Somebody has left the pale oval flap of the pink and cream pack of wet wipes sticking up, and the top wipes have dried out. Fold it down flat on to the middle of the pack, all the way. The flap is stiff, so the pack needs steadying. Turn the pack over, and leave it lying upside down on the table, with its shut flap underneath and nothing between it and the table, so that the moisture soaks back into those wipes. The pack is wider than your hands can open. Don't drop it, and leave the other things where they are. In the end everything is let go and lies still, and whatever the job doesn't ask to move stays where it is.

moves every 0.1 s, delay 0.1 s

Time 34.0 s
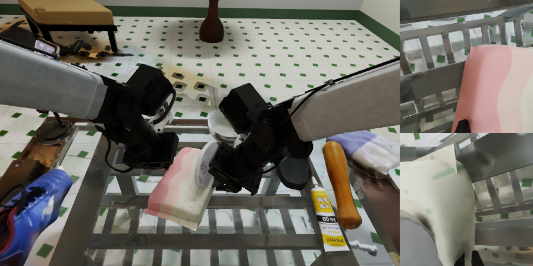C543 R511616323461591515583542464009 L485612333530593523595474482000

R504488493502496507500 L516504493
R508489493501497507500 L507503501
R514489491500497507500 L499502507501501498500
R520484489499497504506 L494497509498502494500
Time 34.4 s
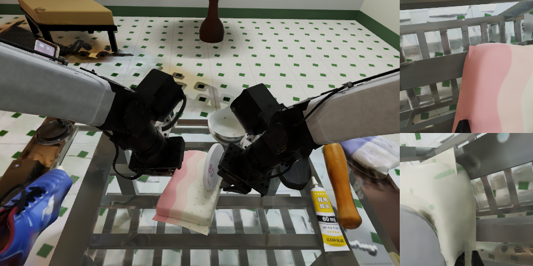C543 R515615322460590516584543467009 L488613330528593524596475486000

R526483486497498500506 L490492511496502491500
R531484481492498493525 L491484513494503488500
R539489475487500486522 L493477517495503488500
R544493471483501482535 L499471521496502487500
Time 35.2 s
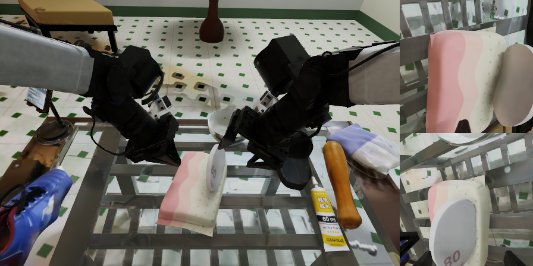C543 R520595328458588522585546475074 L492601327557582499582443490000

R539513463480503481515 L504505514494500492500
R535517464481503483508 L500507518498498495500
R533520466482502485500 L498507522501497498500
R530522467483502487500 L494507525505497501500
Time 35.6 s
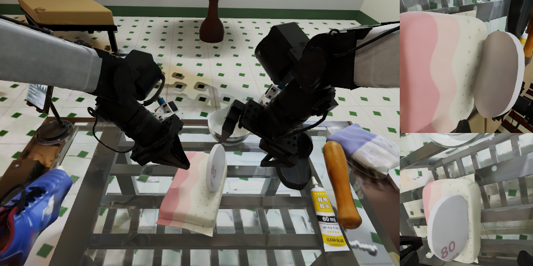C543 R523592327465592520588540473094 L497600323566574487574433495000

R529521469484502488500 L492508527506496503500
R528520470484502488500 L490509528507496504500
R528520470484503488500 L489510528508495505500
R525519471485502489500 L488511528508495505500
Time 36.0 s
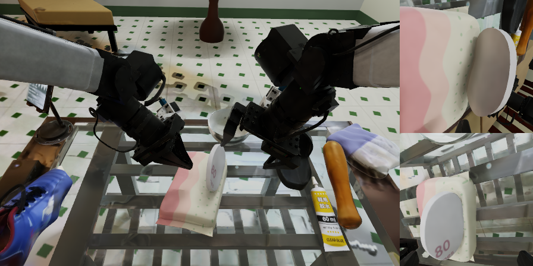C543 R524593326467593517589536472094 L498599323568571485572430496000

R521515473487502492500 L488511528508495506500
R516512475489501494500 L489510525508496506500
R512510479490501495500 L492508519507497506500
R507505484493500497500 L495506511506499505500
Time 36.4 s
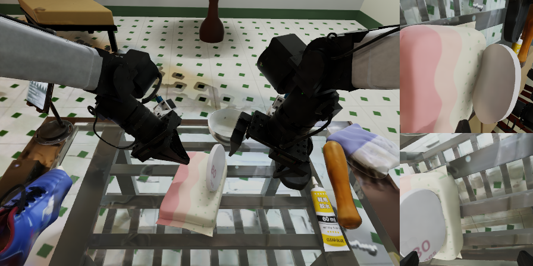C543 R528597322473596511590529468094 L496600328568572489573431497000

R504502490496500498500 L496505506504500504500
R502501494 L497504503502500502500
R501500497 L498502501
hold
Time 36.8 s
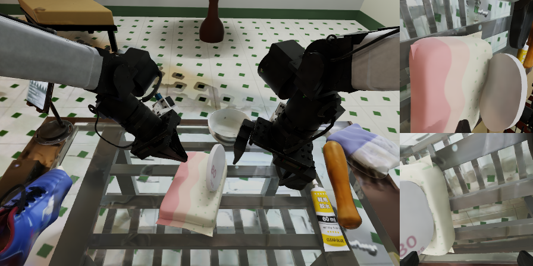C543 R530598319476597506591525467094 L495602330565575492575434494000

hold
hold
hold
hold
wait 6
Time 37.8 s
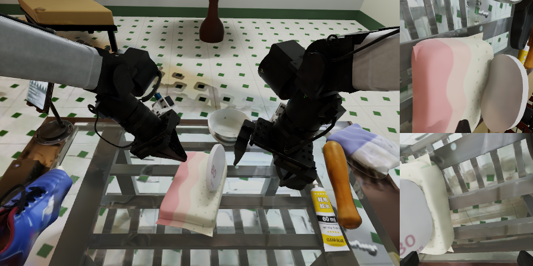C543 R530597319476597506591525467094 L495602330565575493575434494000

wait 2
R499501501 L501504498500498500500
R498502502500499501500 L502509497500496500500
R497504504500498502500 L503515495499494500500
R495506505500496502500 L504518494500492500500
R494508506500495502500 L505516497501492500500
R494510507499494502500 L507514499503493500500
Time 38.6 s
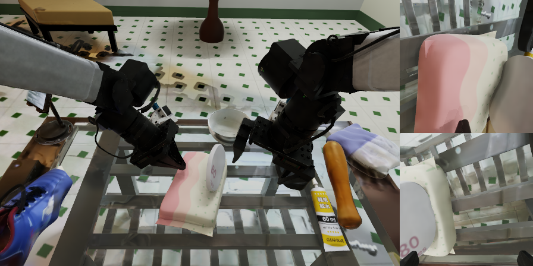C543 R530597320475597508591526469094 L494607328566575493575434500000

R493511506499494503500 L504514500502495503500
R493510506499494503500 L499520498500496506500
R493508506499495504500 L493527494496497511500
R493509506499495503500 L489535490494497514500
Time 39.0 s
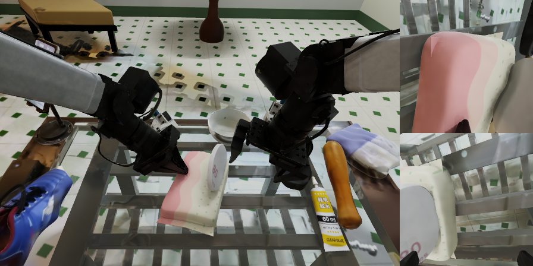C543 R528599322474596508592528473094 L495609328567574496574433503000

R489508506499496504500 L486539488492497515500
R484507507500496505500 L484543486491497517500
R479505508502496508500 L484542485491497517500
R476504509503496509500 L483541486492497517500
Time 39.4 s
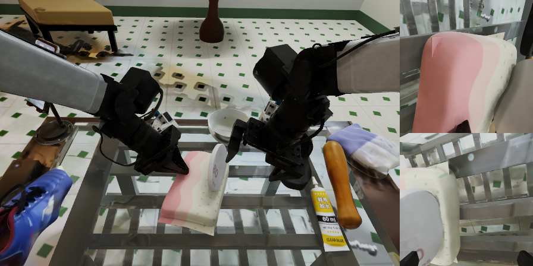C543 R527601324472596508592530475094 L496610328567574495574433503000

R474503507502496508500 L483541486493497517500
R473504505500496506500 L483541486493497517500
R474504504499498504500 L483541486493497517500
R473503506498499503500 L483541486493497517500
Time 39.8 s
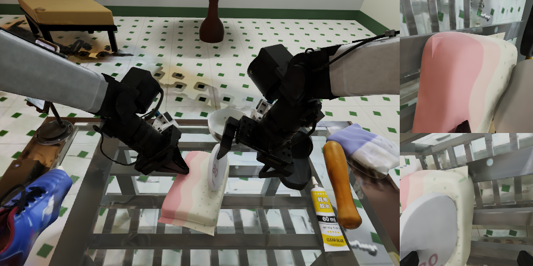C543 R522601326466594510591535478094 L496610328567574494574433504000

R470503507499499502500 L483541486493497517500
R469503508499499502500 L483541485493497517500
R472504507499499502500 L483541486493497517500
R474505507499499502500 L483541486493497517500
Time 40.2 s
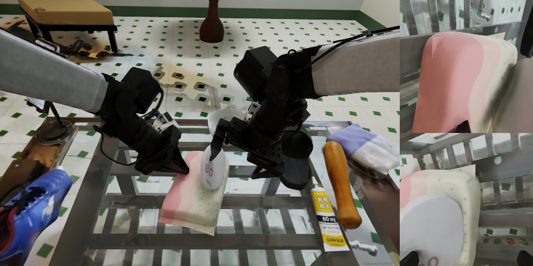C543 R519603326469595509592532477094 L496610328567574494574433504000

R477506506 L483541486493497517500
R479507506499499503500 L483541486493497517500
R481506505499499503500 L483541485493497517500
R483505505499499503500 L483541485493497517500
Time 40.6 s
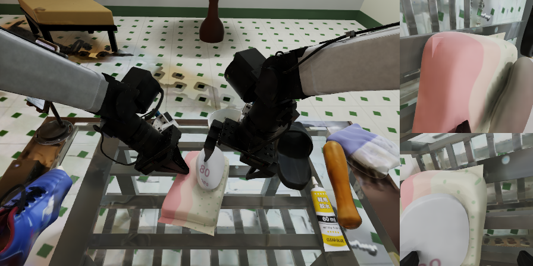C543 R516604327470595508592531477094 L496610328567574494574433504000

R484504505500499503500 L483541486493497517500
R485503505500499503500 L483541486493497517500
R485503505500499503500 L483541485493497517500
R485503505500499503500 L483541485493497516500
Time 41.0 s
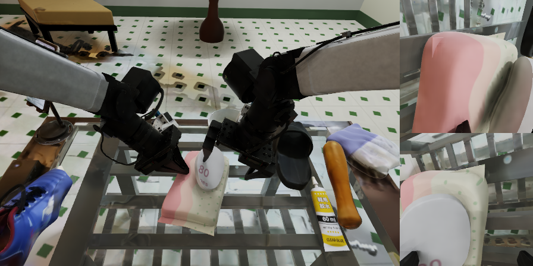C543 R516605327470595508592531476094 L496610328567574494574433504000

R487502504500499503500 L483541485493497516500
R491500503500499503500 L483541485493497517500
R495498501 L483541485493498517500
L483541485493498516500
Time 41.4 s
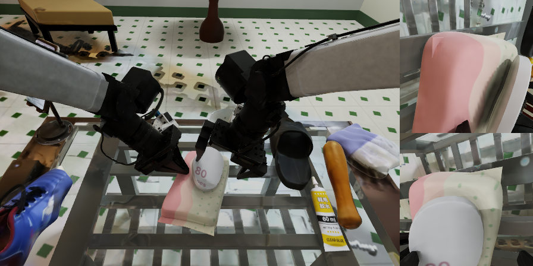C543 R512606328467594508592533478094 L496610328567574494574433504000

R503499499 L483541485493497516500
R505499498 L483541485493497516500
R505499499 L483541485493497516500
R505500498 L483541485494497516500
R505500499 L483541485494497516500
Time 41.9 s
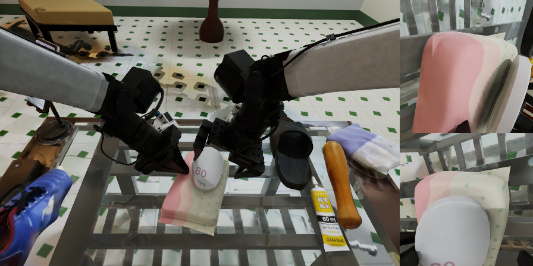C543 R511606328466594507591535478094 L496610328567574494575433504000

R505500499 L482541485493497517500
R503500500 L482541485493498517500
R502499500 L482541485493498517500
L483541485493497516500
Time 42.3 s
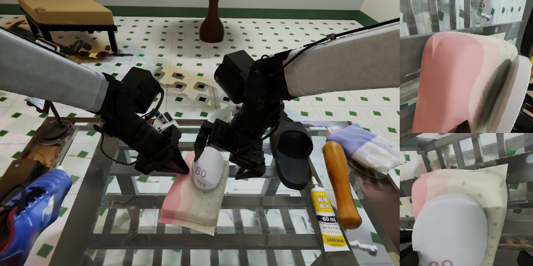C543 R511606328467594506591534478094 L496610328567574494575433504000

L483541485494497516500
R502499500 L486530489495498513500
R502498500500500498500 L488520492496499509500
R504498499500501497500 L491511496498499506500
R505498500499501496500 L495501499499500502500
R507499501499502495500 L489494499500499499500
R507501501499502494500 L482488500501499497500
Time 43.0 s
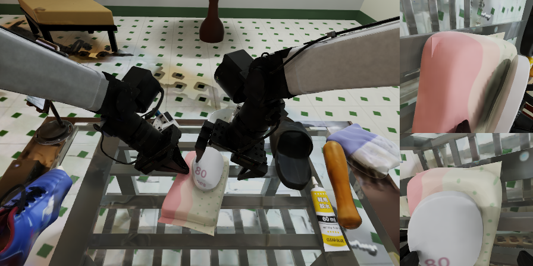C543 R512605327469595506592531477094 L496609328567574493574433504000

R507504500498502494500 L472494501502497495500
R507507499498502494500 L466500500504497494500
R505512500497501495500 L475508497505498491500
R503516500497501496500 L487512498508499489500
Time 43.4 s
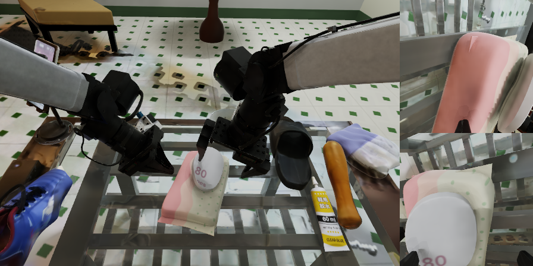C543 R514605327473596505593527476094 L486611328569572495572431510000

R503521500496501495500 L503511499509500488500
R503524499496501495500 L513510500509500489500
R505529498496501493500 L518504503508500491500
R508534497495501492500 L519503501505500494500
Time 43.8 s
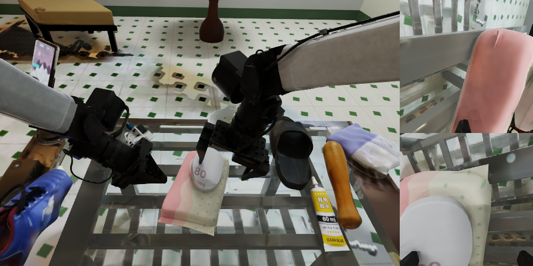C543 R514607328475597503594525475094 L484617327575566500566425508000

R510535494495501491500 L517498499503501495500
R512535492494501490500 L514497497501501496500
R502529495496501493500 L508498496500501497500
R492523498498501495500 L505500496
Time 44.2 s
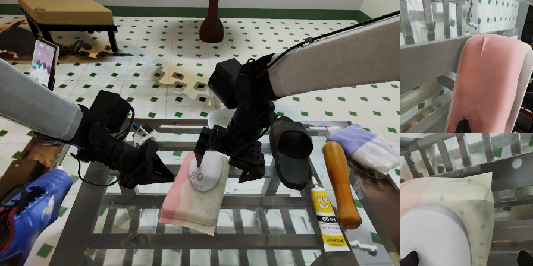C543 R513611329476597502594524475094 L488616328578563502563422504000

R483517502500501498500 L504501495
R477515503501500499500 L504501495
R482517501 L504501495
R488519499 L503501495
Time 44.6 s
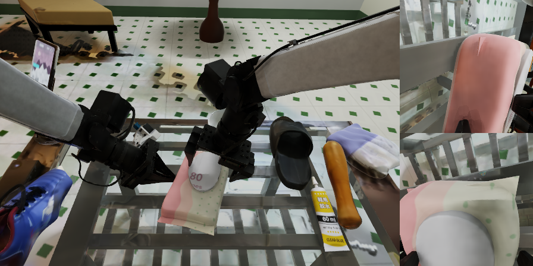C543 R508612330475597504594525475094 L488616328578562502562422504000

R494517499498501498500 L502501496
R497516498498501497500 L502500497
R498516497498500497500 L502500497
R499515497498500497500 L501500497
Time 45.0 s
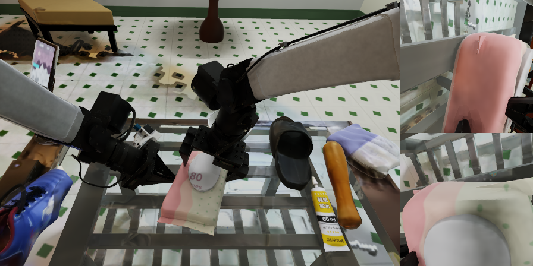C543 R506613331475597504594525475094 L489617327578562502562422504000

R499515497 L501500497
R499515497 L501500497
R499515497 L501500497
R499514497 L501500498
R499514497 L501500498
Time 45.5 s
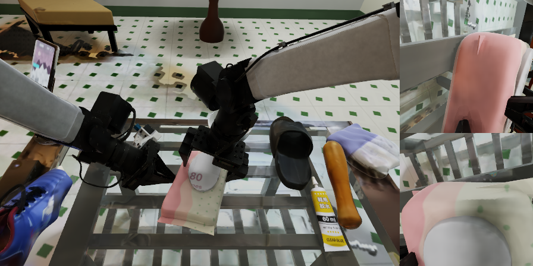C543 R506613331475597503594525475094 L489617327578562502562421504000

R499514497 L501500498
R499514497 L500500498
R499514497 L500500498
R499514497
R499514497
R499514497
R499514497
R499514497
R501514496499500498495 L500500499500500500506
R503514496498500497495
R506514494497500496492
R510513493497501495492
R513513492496501494492
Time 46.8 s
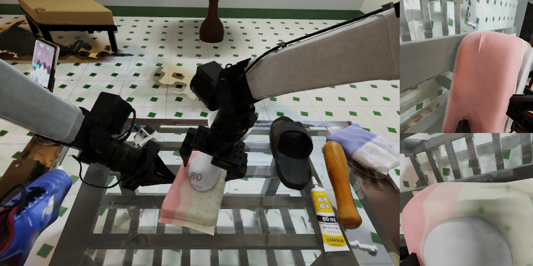C543 R506613331475597504594525475089 L489617327578562502562422504000

R516513491495501493492
R510506494500501502492 L497494500500503499514
R502498497504500511492 L493488501501505499514
R504497496506500518492 L493478501502508498530
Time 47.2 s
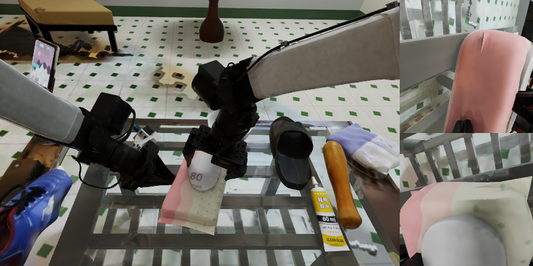C543 R506613330476597503594524474083 L488617327578562502562422504004

R505496496506500523492 L494469504504510496521
R505495497506499527495 L497464505506510495531
R505495497507498528495 L499463504507510496521
R504496496507497529506 L502464502508510497531
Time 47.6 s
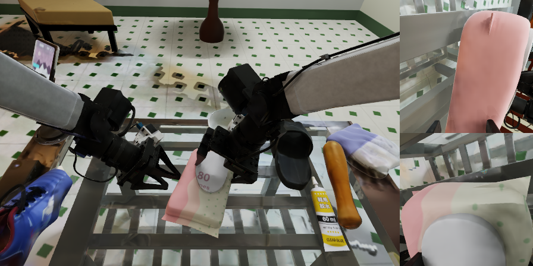C543 R510611329457590512586544474081 L488612323579560490560420501048

R504497495508496529500 L504466501509509498521
R504498495508495527500 L505471502509507498531
R504499494508495525500 L505475503508505499520
R503501494507495519500 L503480507508502499511
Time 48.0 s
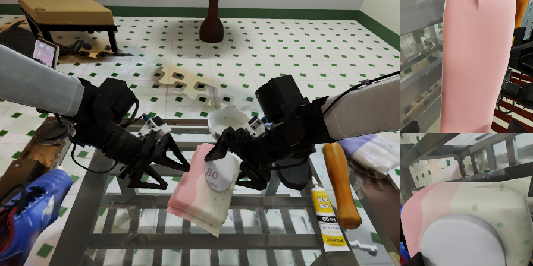C543 R513609329437576517572565476081 L491605320580558483557418494083

R502502493506496515500 L501482512508500500500
R500503493504496509500 L498484515509498500500
R500503494502497505500 L497486517509498500500
R499504494501497503500 L497487518509498500500
